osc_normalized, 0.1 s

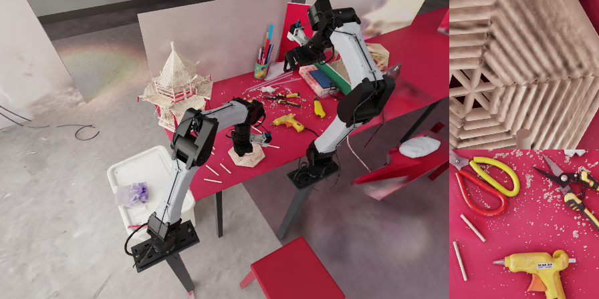R 281 -354 317, 50 1 -87, 1 -100 -1, 95. L 187 -78 49, 1 -1 -100, -95 30 -1, 4. Camera -323 254 836, 56 -28 -78, -46 -89 0

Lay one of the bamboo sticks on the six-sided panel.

[0.000, 0.000, 0.000, 0.000, 0.000, 0.000, -1.00, -0.003, -0.024, -0.004, 0.000, -0.001, -0.107, 1.00]
